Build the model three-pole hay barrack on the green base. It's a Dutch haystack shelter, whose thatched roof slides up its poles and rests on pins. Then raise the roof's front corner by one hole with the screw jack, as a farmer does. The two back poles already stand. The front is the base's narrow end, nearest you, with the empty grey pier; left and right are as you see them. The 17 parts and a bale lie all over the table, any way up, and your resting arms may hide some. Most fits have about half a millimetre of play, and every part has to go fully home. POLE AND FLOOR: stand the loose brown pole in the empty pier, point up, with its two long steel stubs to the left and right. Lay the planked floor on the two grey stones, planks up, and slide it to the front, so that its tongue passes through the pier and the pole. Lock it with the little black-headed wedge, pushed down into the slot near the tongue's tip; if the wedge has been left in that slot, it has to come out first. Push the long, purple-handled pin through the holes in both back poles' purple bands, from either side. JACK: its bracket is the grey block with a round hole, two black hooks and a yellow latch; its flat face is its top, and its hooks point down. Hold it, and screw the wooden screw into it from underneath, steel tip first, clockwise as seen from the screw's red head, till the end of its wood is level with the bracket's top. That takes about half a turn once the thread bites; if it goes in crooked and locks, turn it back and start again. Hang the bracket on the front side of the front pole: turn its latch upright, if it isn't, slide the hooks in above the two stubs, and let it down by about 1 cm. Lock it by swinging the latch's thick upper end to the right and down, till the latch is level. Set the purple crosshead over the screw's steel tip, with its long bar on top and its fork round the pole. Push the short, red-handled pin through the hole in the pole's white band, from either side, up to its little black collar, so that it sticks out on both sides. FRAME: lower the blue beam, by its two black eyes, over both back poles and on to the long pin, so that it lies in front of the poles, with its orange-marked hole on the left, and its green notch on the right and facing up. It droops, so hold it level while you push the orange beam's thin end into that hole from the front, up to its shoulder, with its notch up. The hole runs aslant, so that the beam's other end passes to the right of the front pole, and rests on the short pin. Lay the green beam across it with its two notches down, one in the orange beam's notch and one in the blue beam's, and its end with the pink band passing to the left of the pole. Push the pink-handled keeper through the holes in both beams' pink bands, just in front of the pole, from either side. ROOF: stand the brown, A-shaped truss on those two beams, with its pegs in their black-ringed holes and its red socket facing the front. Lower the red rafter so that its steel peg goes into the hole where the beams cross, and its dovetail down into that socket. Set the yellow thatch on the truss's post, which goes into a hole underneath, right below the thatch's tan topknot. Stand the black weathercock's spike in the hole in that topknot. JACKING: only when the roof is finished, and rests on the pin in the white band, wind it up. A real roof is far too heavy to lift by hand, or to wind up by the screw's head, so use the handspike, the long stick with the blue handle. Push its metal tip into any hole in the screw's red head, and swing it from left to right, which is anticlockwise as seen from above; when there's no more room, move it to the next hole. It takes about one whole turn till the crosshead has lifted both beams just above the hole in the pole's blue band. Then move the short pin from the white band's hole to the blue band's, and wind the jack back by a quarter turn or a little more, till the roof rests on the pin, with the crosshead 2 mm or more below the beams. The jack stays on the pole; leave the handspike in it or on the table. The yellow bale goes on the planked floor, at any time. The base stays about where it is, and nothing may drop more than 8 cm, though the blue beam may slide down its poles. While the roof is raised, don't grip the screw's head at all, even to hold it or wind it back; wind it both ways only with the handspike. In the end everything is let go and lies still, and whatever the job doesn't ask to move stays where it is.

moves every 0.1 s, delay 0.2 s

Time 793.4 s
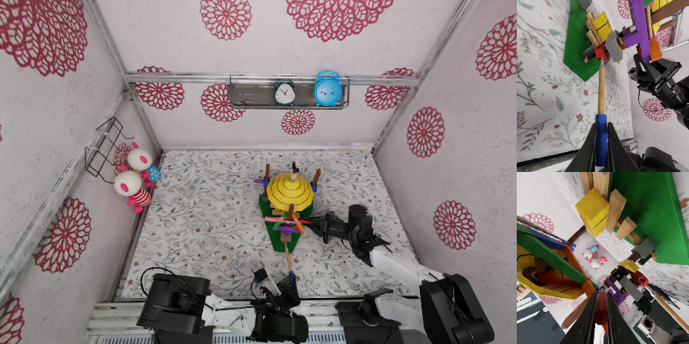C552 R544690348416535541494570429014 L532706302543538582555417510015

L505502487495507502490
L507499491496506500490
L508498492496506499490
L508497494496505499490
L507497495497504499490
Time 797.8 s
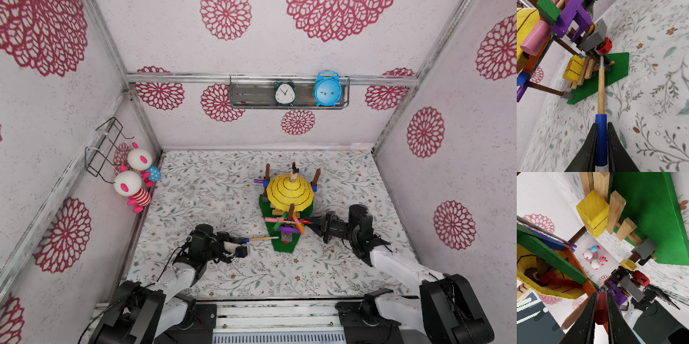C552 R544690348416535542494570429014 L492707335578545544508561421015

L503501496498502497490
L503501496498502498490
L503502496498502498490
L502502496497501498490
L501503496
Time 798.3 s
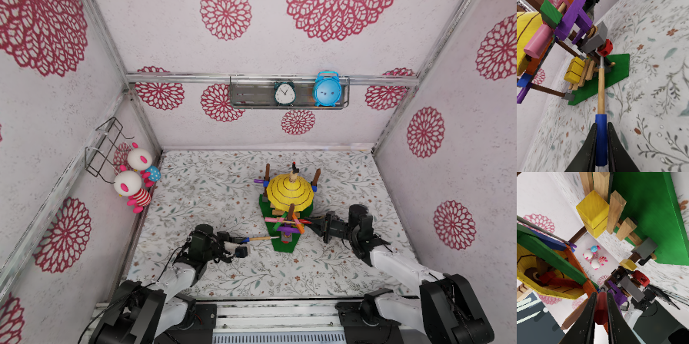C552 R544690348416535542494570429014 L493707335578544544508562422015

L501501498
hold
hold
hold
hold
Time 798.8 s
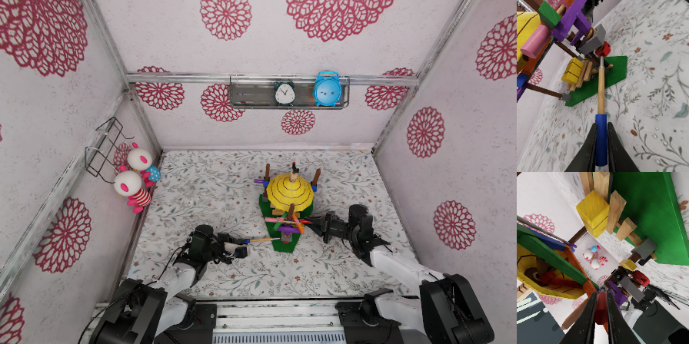C552 R544690348416535542494570429014 L493708334580544542509560420015

hold
L501499501
L502499501501501500490
L503499501
L503498502
L503497502501501500490
L503497503
L504497504501501500490
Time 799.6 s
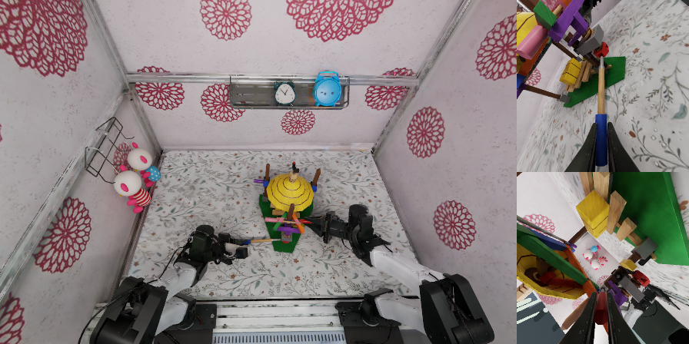C552 R545690348416535542494570429014 L494708334580544541508559420015

L504496505
L504495506501501500490
L503493507
L503493506
L502494504
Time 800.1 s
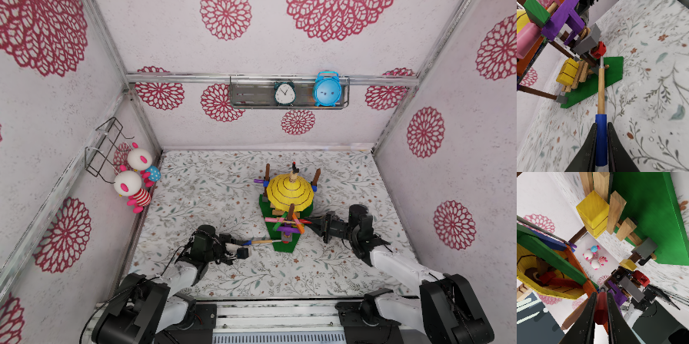C552 R545690348416535542494570429014 L495709334580545539507558419015

L502495504
L502495503
L501498501
hold
hold
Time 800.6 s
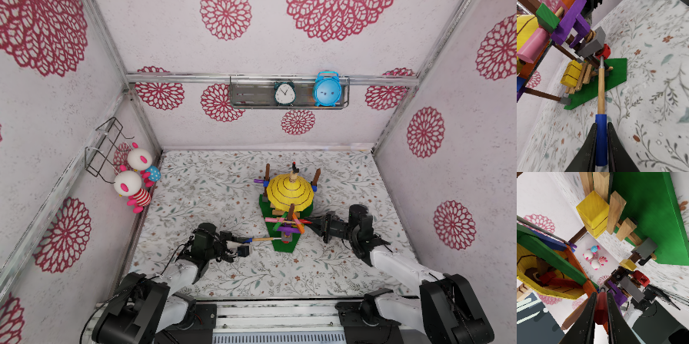C552 R545690348416535542494570429014 L495707335580544540507559420015

L501500500500501501506
L502500500
L503500501
L503501501
L504501502500501500500
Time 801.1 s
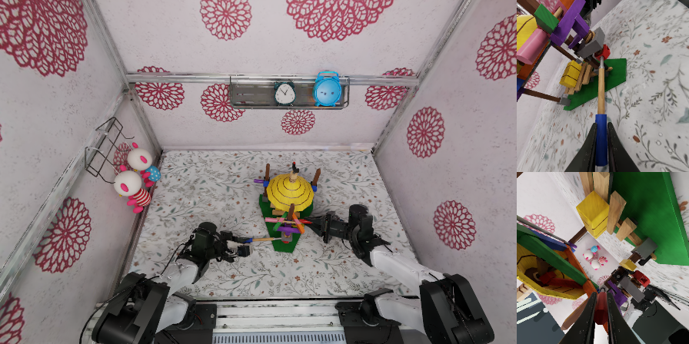C552 R545690348416535542494570429014 L496707335581545539506559420015

L504501502
L505500502500502500500
L505499502
L506499502
L505500502500502500500
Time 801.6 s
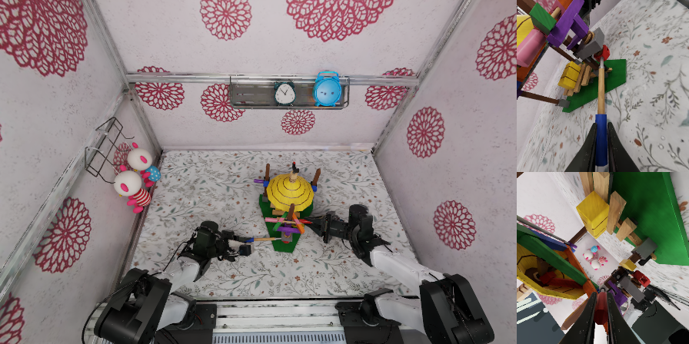C552 R545690348416535542494570429014 L497708336581545538505559419015

L503500501
L502500501
hold
hold
L493509494487485503500
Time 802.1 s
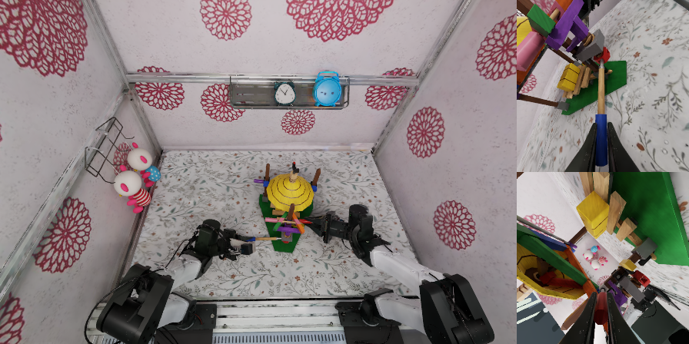C552 R545690348416535542494570429014 L498707336581546536503558419015

L485517487474471507500
L485515482471466506500
L484514481472465505500
L486514483474467503500
L487514485475468502500
L488513486476469502500
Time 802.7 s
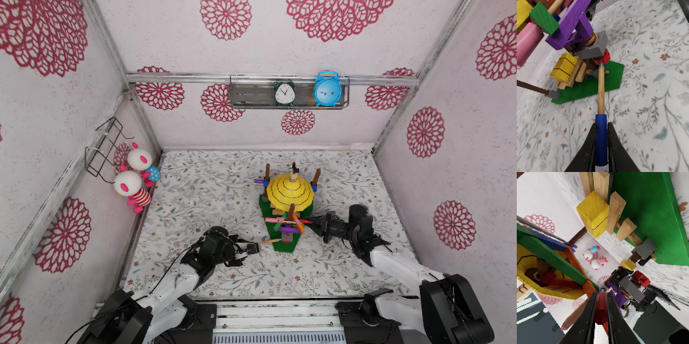C552 R545690348416535542494570429014 L500706330572555542520541411015

L489513486476470501500
L491512486477471501500
R498500499 L491513487478471500500
R498500499 L493512487478472499500
R498500498 L494512487479472498500
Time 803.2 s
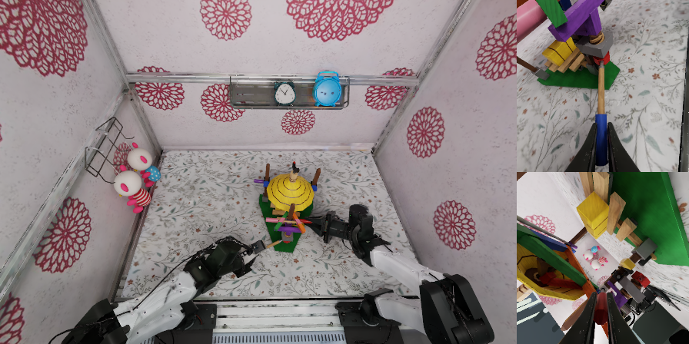C552 R545690348416535542494570429014 L503705323564563545544518412015

R498499498 L495511487479473498500
R498499499 L497511488479474497500
R498500498 L499511488479474496500
R498500498 L501511488479474495500
R498499498 L505508489480474492500
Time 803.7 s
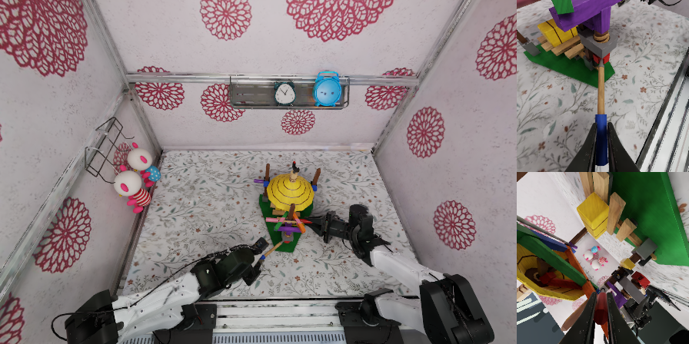C552 R545690348416535542494570429014 L507705317558568544564495424015

R498499498 L508505490481474490500
R498500498 L511502491482474488500
R498499498 L514500493483474486500
R498500498 L518497495484473482500
R498500498 L520495497486473479500
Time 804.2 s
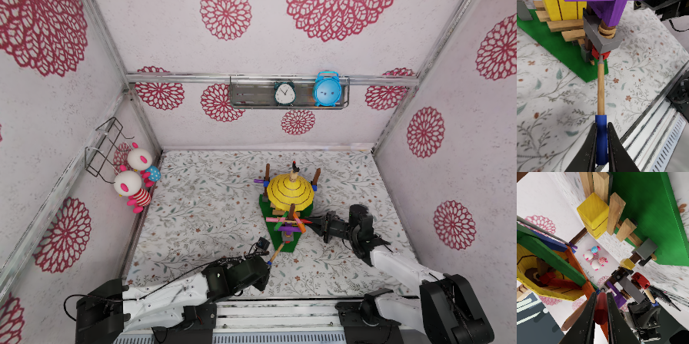C552 R545690348416535542493570429014 L513705311556571543579471445015

R498499498 L523491499488472474500
R498500498 L525488500489471471500
R498500498 L527485500490472468500
R498500498 L527483501492472465500
R498500498 L527483502494474463500
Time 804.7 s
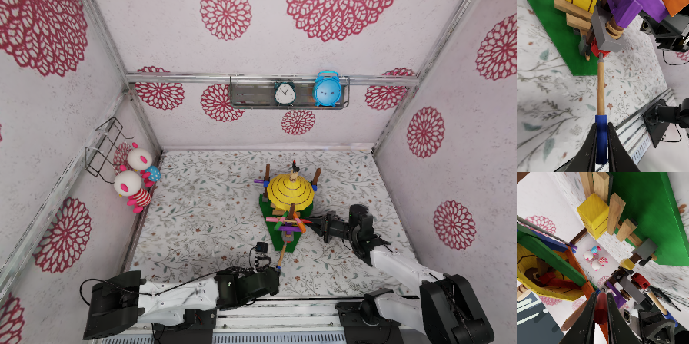C552 R545690348417535543493570429014 L521705307559565549580446475015

R498499498 L526482502496475462500
R498499498 L524481503497477462500
R497499498 L522480503498478463500
R497499498 L520480504499480463500
R497499498 L518480504500481464500
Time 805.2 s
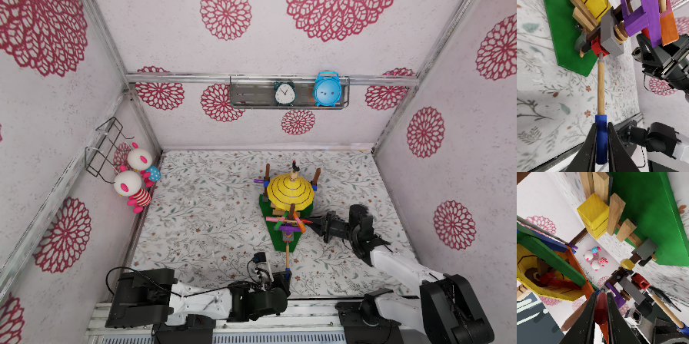C552 R545690349417535543493570429014 L529706305561548563562422499015

R497499498 L515480505502481465500
R497499498 L512479505502481466500
R497499498 L510481507504479468500
R497499498 L508483508506477471500
R497499498 L510489510508475476500
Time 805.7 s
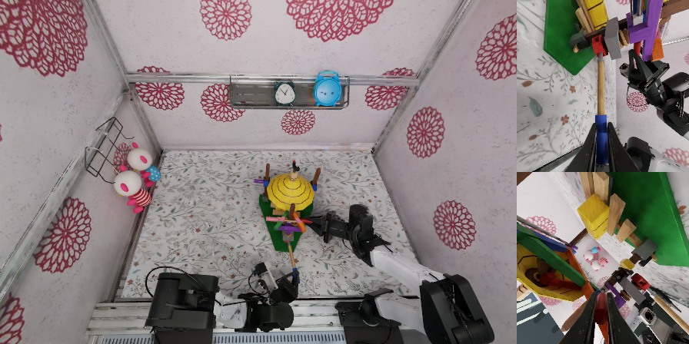C552 R545690349417535543493570429014 L536706305559526576534406506015

R498499498 L511494510508473479500
R498499498 L514496512507473483500
R498499498 L516499513506474487500
R498499498 L514499512505478491500
R498499498 L512500511504483494500
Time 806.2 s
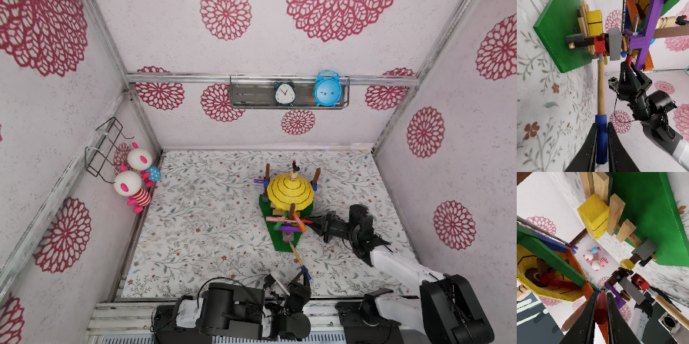C552 R545691349417535543493570429014 L545707307539506592509400503015

R498499498 L510500509502489496500
R498499498 L509501507501493497500
R498499498 L506502504500497499500
R498499498 L504503502
R498499498 L503504501
